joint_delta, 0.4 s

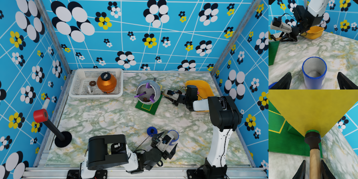R joints 4 122 62 27 -42 -56, 491 -160 42, 57 71 -41, 80 -37 48, 28. L joints -82 110 35 65 -36 -6, 162 -116 100, 69 -71 -15, -71 -70 0, 85. Camera -126 86 876, 62 -2 -78, -1 -100 2

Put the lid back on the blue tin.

R500500500500500500499 L496505499507481497501
